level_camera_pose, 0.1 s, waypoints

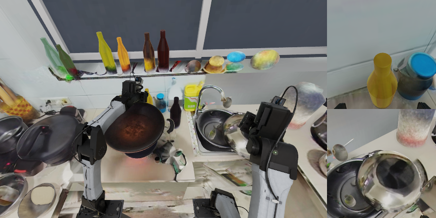R 355 420 320, 54 48 69, 79 0 -62, 69. L -154 576 693, 25 48 84, 96 0 -29, 69. Camera 812, -2 72 69, 100 3 0
R589605330554548569579500438069 L461644423525548584596500471069

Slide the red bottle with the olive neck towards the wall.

R596604321562546564572499431070 L461645423525548584596500471068
